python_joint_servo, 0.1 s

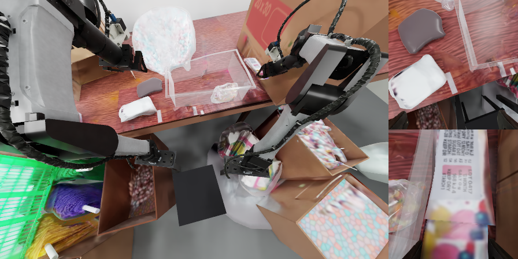R joints -18 114 98 -46 -24 -36, 480 -319 151, 52 26 -81, 40 -92 -4, 65. L joints 12 77 99 -85 6 11, 273 271 317, 47 -1 -88, -1 -100 1, 93. Camera -83 -16 585, 41 9 -91, 10 -99 -5
right.servo_j([-0.321, 1.997, 1.703, -0.811, -0.427, -0.620])
right.gripper.move(0.065)
left.servo_j([0.210, 1.346, 1.728, -1.477, 0.108, 0.191])
left.gripper.move(0.093)

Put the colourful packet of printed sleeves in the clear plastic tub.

right.servo_j([-0.280, 1.998, 1.890, -0.969, -0.454, -0.706])
right.gripper.move(0.024)
